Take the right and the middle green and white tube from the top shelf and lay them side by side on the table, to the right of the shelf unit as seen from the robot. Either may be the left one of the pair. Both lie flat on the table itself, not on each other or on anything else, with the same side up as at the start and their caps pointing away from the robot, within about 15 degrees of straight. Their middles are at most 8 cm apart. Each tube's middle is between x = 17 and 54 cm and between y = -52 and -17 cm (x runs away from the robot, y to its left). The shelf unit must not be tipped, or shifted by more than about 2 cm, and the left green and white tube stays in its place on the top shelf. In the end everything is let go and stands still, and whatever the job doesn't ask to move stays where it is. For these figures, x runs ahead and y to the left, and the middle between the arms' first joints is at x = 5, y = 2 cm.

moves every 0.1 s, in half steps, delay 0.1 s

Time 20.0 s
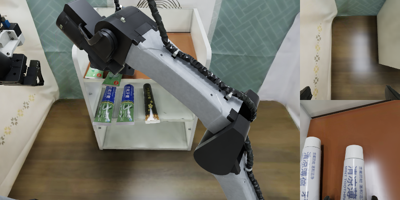C544 R482582372502559580598515487049 L421588357499586550600502498093

R502494498
R502490498
R504492498
R504492498
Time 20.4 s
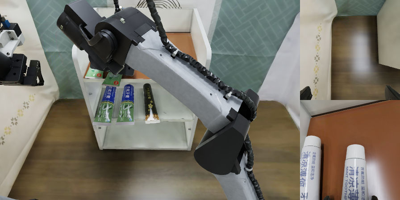C544 R481582373501560580598515487049 L421588357499586550600502498093

R504492498
R504492498
R502496498
hold
hold
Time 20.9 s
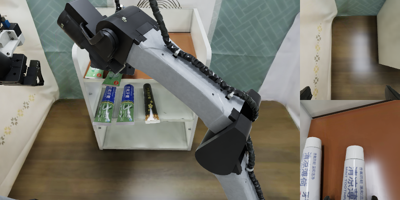C544 R481581372501559580598516487049 L421588357499586550600502498093

R502498500500500500460
R502498500500500500460
R502498500500500500468
R502498500500500500469
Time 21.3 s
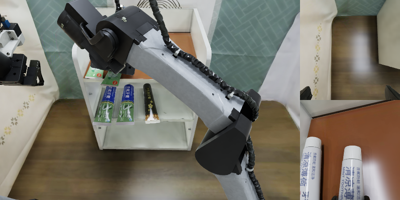C544 R482581372501560580598516487032 L421588357499586550600502498093

R500498500500500500469
R500492496502500500490
R500486494506502500490
R497462484518504499490
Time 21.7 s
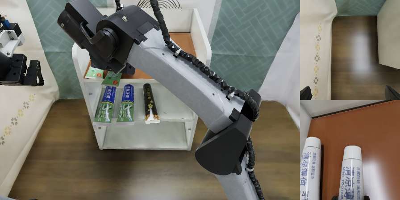C544 R482581372501560580598515487032 L421588357499586550600502498093

R496440474530506496490
R498444478528506498490
R501454486522506500490
R508470501516506501490
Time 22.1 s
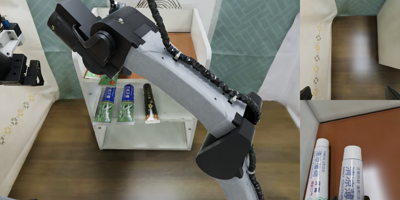C544 R480576368501553585598515489032 L421588357499586550600502498093

R507488508510506497490
R501498508506504498490
R498498506506504498490
R496498506
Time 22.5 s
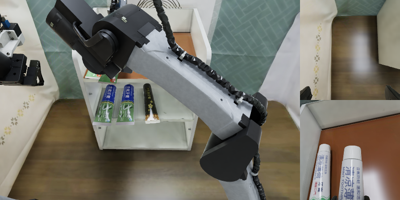C544 R482573368503550587598516488032 L421588357499586550600502498093

R496502504
R494504502
R494506502
R494508500
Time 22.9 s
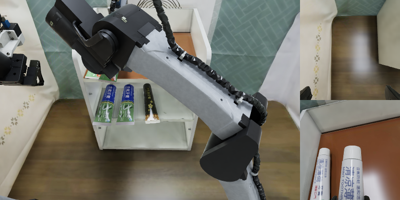C544 R482572369504548588598516487032 L421588357499586550600502498093

R494508500
R494508500
R496508502
R498506502
hold
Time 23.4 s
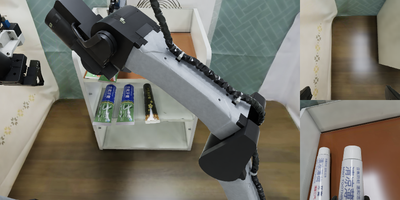C544 R482573369504548588598515487032 L421588357499586550600502498093

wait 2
R520488496
R540476493500498502490
R575458486502496502490
R609430479504494504490
R638402475507494510490
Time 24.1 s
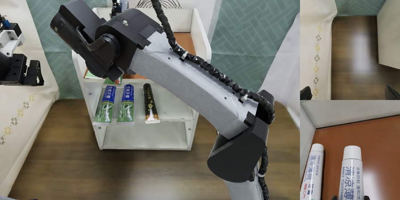C544 R486574368506549587599510487032 L421588357499586550600502498093

R648392474509492513490
R648410474505488508490
R645432477502486504490
R639450479500484500490
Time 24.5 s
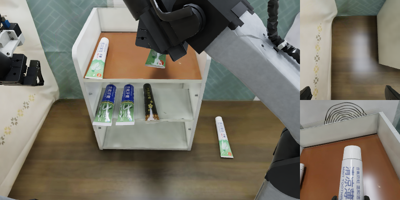C544 R512557365504545589598516487032 L421588357499586550600502498093

R635460479498482498490
R633472482498478500490
R631482482500476500490
R623514486498472500490
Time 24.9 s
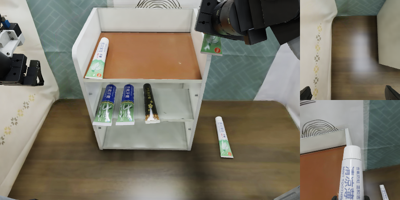C544 R544551363506546589598516485032 L421588357499586550600502498093

R610530491498468502490
R587560503496466504490
R565580515498462504490
R538600525498462506490
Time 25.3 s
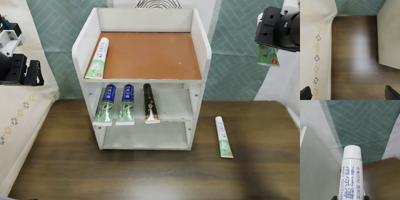C544 R571562362507553584597515482032 L421588357499586550600502498093

R526606528502464506490
R514606531506468504490
R514604531510472501490
R515604533512478501490
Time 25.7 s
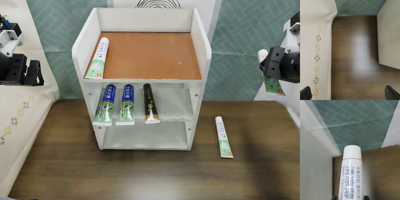C544 R579585364500562579598517487032 L421588357499586550600502498093

R519604533512482499490
R517606533514484499490
R515610535516486499490
R507618536516488499490
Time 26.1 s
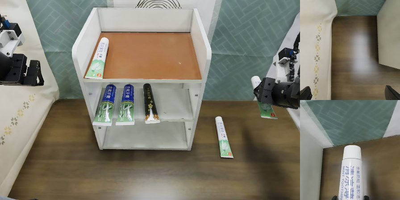C544 R583609366496565576598518490032 L421588357499586550600502498093

R503622534518488499490
R499620532520490498490
R497616532524490498490
R497600532526492498490
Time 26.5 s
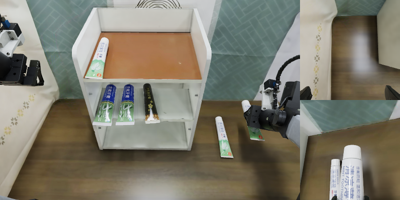C544 R584637367494568573598518490032 L421588357499586550600502498093

R497586532526492498490
R499556534528492498490
R497538534528492498490
R496516530528492498490
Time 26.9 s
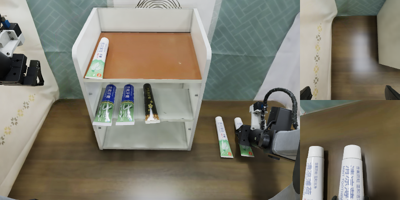C544 R585658368494568573598518491032 L421588357499586550600502498093

R494508525524492498490
R491498517520492500490
R489500509514492503490
R486500501508492503490
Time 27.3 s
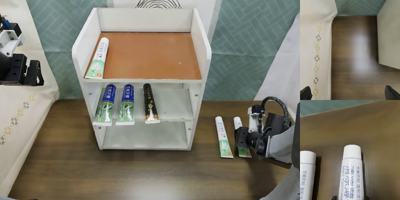C544 R586661372496562579598516493032 L421588357499586550600502498093

R486500497506494506490
R484500495504494506490
R483500493502494506490
R484500495502494506490
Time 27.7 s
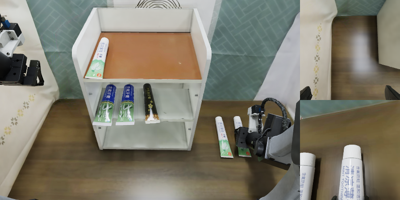C544 R586661372496561579599516493032 L421588357499586550600502498093

R483500493502494506490
R486500495502494506490
R488500495502494506490
R492498499
